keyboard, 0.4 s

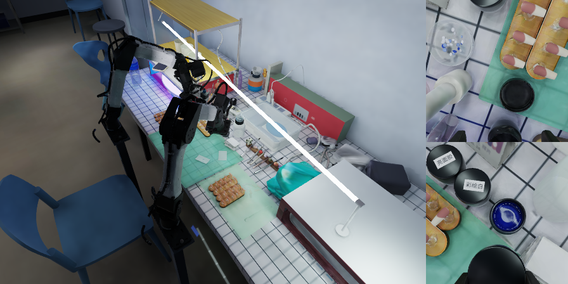R 30 835 928, 15 84 52, 96 1 -28, 40. L -98 825 1111, 24 96 -13, -60 5 -80, 55. Camera 907, 0 70 72, 100 1 0

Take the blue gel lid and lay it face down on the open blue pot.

R> r2 w1 x5
